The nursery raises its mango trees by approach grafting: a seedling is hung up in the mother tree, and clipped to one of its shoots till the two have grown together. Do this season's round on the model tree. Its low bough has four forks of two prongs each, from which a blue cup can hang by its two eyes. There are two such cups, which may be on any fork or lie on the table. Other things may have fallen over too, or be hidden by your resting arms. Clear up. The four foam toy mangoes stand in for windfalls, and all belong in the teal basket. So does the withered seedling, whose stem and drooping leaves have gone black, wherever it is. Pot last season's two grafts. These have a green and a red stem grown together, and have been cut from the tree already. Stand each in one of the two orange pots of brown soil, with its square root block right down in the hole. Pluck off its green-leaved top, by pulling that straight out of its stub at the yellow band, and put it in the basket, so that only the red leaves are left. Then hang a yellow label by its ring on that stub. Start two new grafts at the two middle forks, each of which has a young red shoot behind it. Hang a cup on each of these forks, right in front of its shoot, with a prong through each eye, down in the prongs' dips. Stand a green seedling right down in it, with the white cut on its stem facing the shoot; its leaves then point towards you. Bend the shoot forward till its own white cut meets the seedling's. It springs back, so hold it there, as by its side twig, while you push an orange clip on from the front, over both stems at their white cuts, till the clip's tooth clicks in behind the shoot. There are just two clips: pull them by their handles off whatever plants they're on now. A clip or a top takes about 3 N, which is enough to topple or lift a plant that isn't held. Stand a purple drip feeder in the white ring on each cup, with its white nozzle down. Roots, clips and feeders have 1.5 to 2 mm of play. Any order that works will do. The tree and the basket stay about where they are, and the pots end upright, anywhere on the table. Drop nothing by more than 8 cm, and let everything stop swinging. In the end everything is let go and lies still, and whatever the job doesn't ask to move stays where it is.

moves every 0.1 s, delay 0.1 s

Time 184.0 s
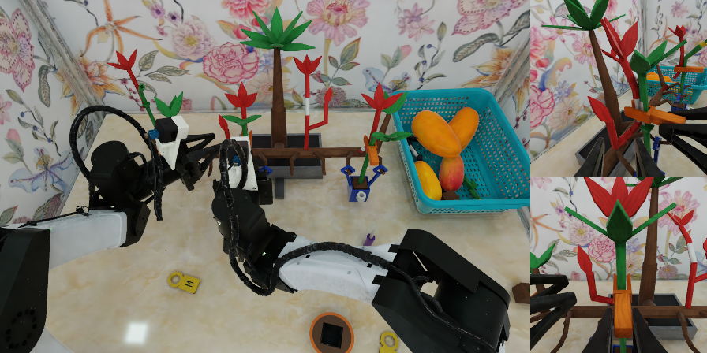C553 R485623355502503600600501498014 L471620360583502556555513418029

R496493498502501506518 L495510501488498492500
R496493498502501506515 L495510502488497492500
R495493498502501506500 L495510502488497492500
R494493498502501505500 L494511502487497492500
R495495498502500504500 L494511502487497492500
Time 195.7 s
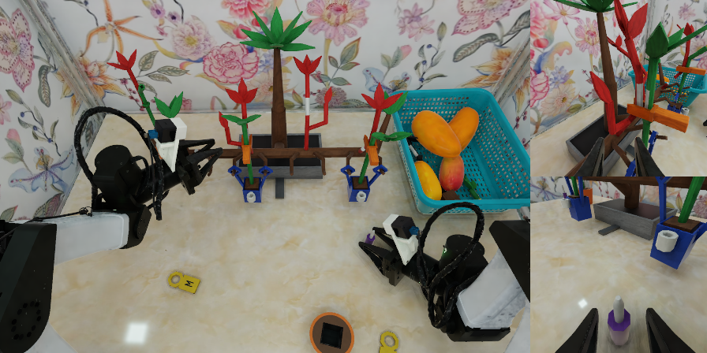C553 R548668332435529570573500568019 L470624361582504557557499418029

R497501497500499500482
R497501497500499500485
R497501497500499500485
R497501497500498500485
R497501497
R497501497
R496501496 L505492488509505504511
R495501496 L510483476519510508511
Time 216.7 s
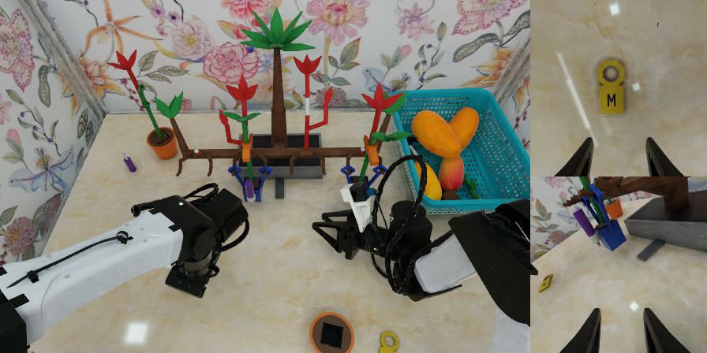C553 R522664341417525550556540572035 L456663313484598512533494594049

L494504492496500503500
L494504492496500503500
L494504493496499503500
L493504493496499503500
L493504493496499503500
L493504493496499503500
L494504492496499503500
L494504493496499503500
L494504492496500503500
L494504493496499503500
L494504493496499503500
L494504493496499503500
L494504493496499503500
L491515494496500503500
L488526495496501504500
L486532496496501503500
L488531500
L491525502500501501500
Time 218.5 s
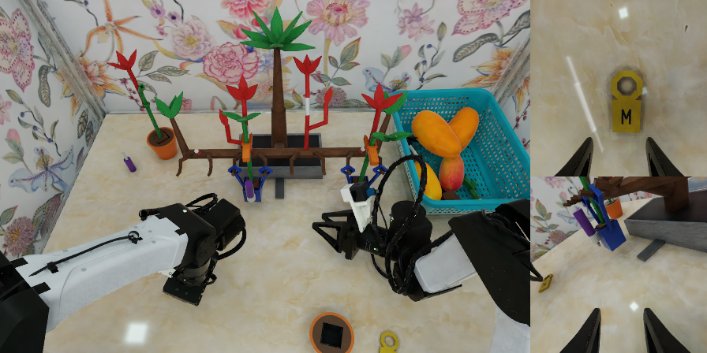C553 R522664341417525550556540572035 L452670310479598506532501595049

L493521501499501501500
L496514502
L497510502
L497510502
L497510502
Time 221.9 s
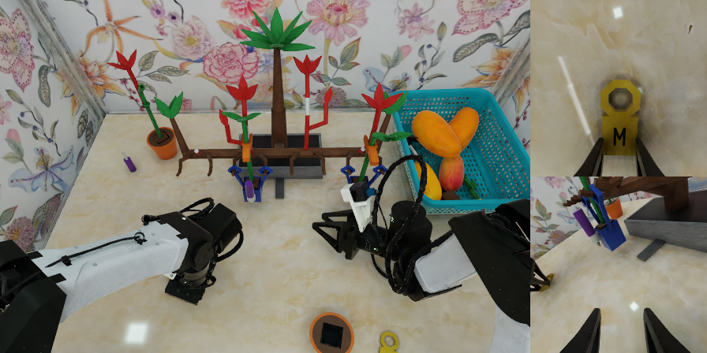C553 R522664341417525550556540572035 L451675313481598510532496595029

L498499495497500501495
L495486487492502503506
L492474478488504504500
L492456492493511503500
L495443509499517502500
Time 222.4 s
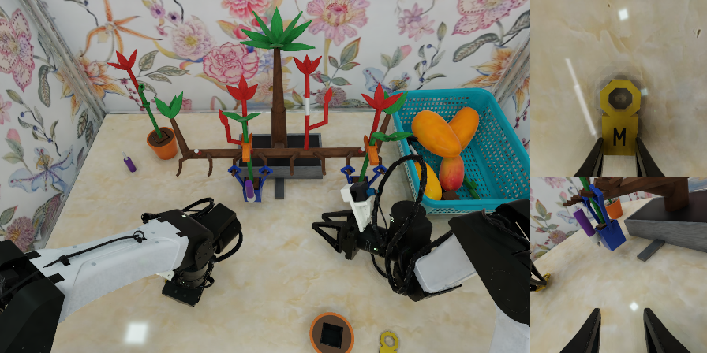C553 R522664341417525550556540572035 L450671310478597505534503594029

L492436531506525500500
L486436544509530501500
L480443551511534505500
L480448555513537508500
L481455555511539512500
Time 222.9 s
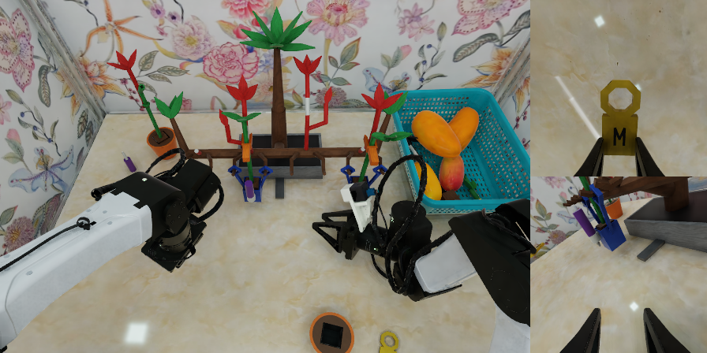C553 R522664341417525550556540572035 L448650326484596522560492579029

L482459558511539515500
L482458559511538517500
L482459559511537519500
L481460558510536522500
L481459557511535523500
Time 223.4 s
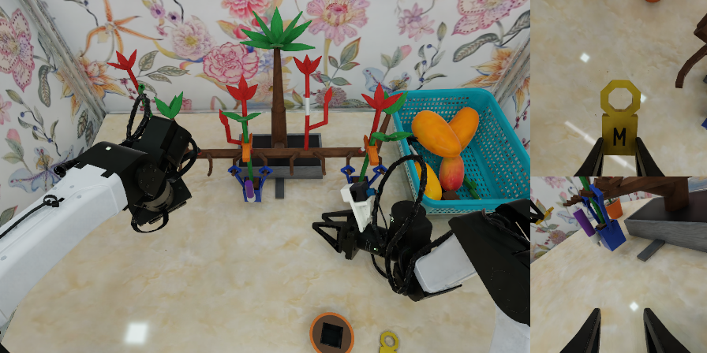C553 R522664341417525550556540572035 L441639345482591538588498547029

L481457558511533525500
L481456558510532526500
L481455559510531528500
L481456558510530529500
L481457557509528530500
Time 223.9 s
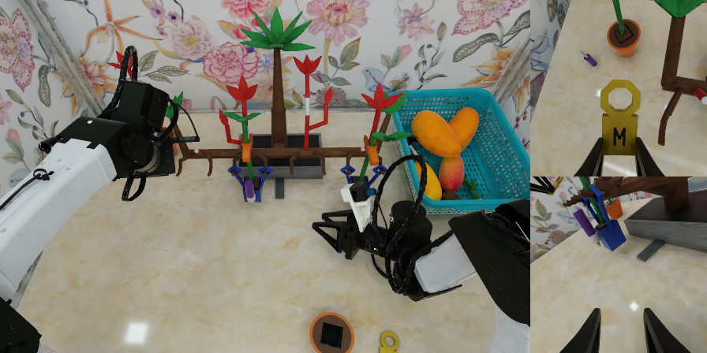C553 R522664341417525550556540572035 L435629363476581553597521512029

L481456558509527531500
L481458558509523529500
L480461557509521528500
L482468551508516524500
L484473546508513520500
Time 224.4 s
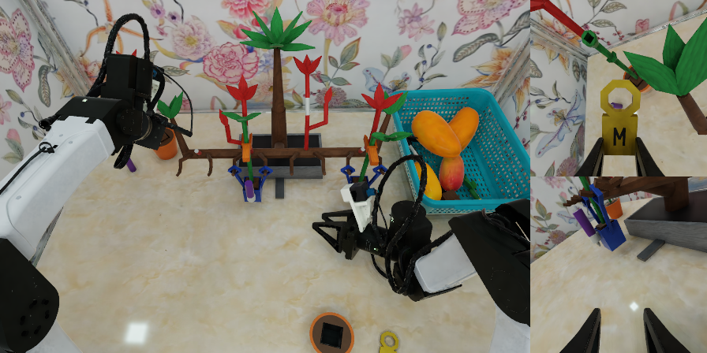C553 R522664341417525550556540572035 L428623380468570564585551487029

L488478536507509514500
L491479529507507510500
L495478521508504506500
L498477516509503504500
L500477513509502502500
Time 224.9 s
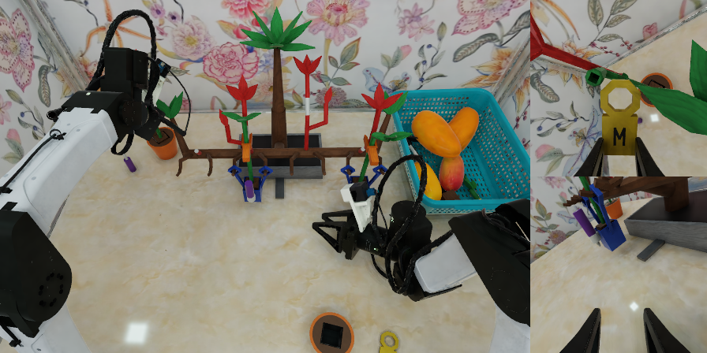C553 R522664341417525550556540572035 L425624387465567566577560480029

L500478512509501501500
L501477509509500500500
L502475506509500499500
L502475506509500499500
L502476506509500499500
L502476506509500500500
L502476506509500499500
L501476506509500499500
L500476506509500499500
L501476506509500499500
L502476506509500499500
L502476506509500499500
L502476506509500499500
L501476506509500499500
L501476506509500499500
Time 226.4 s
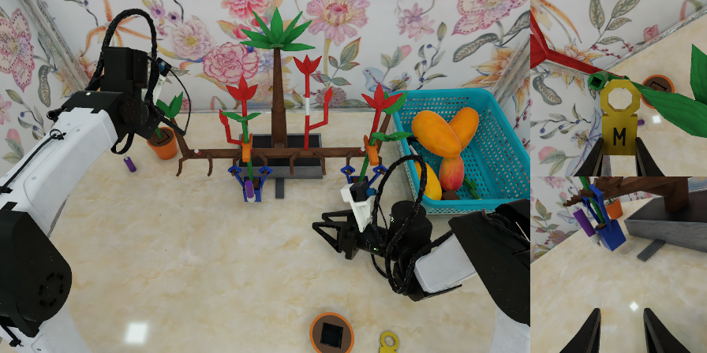C553 R522664341417525550556540572035 L425623387465566567576561480029

L501477505508500499500
L502478505508500500500
L501478504507500500500
L501478504507500500500
L500478504507500499500
L500478504507500499500
L500478504507500499500
L501478504507500499500
L502478504507500499500
L502479504507500499500
L501479504507500500500
L501479504507500499500
L500500500500500500500
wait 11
L500493501501497499500
L500486502502494499500
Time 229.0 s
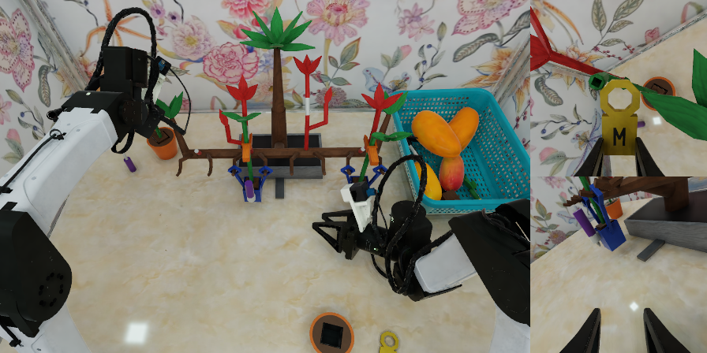C553 R522664341417525550556540572035 L425623388465565567577561480029

L501480504504494498500
L503479508505495498500
L503493506503497499500
L502503504
L502508503
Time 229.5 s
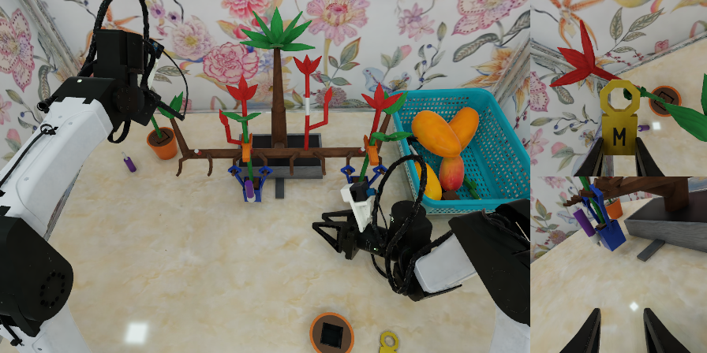C553 R522664341417525550556540572035 L425614389463562569579561488029

L502509503
L502509503498500500500
L502510502
L502510502
L502510503
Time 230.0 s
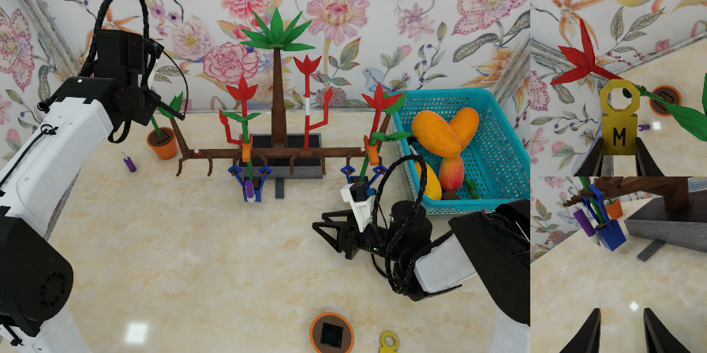C553 R522664341417525550556540572035 L425614389462562569579561488029

L501510503
L502510503
L502510503
L502510503
L502510503
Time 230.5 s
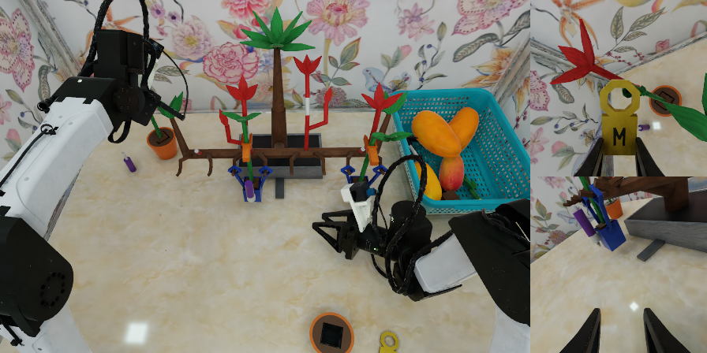C553 R522664341417525550556540572035 L425614389462562569579561488029

L502510503
L502510502
L501507502
L501504501
L501502500
L501502500
